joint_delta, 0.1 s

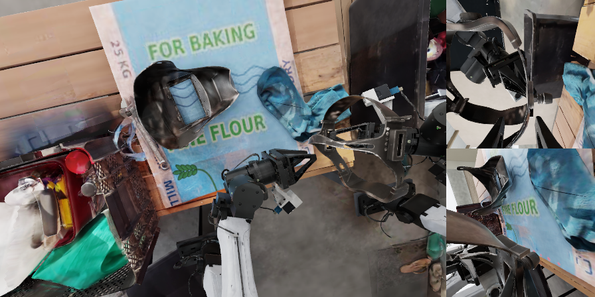R joints 23 85 53 -15 -41 57, 304 -64 156, 22 81 -55, -20 -51 -83, 10. L joints -24 99 32 65 60 94, 276 24 174, 9 -100 -2, 5 3 -100, 35. Camera 432 235 623, -19 -6 -98, -23 -97 10

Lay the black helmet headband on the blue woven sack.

R500500504515494499490 L499500497495500494501
